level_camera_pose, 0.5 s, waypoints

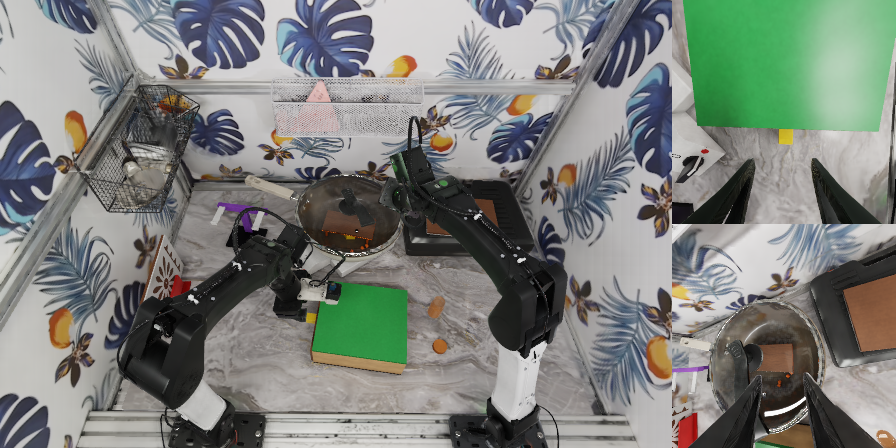R 148 656 609, -14 73 67, 92 35 -19, 43. L -72 792 376, 29 96 -1, -10 2 -100, 55. Camera 902, 1 78 62, 100 -1 0
R537664402486573567592535481043 L482698344529596499490502400055

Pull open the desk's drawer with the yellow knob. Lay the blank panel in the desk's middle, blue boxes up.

R554661407489568572574554461035 L481700343524597496488499401055
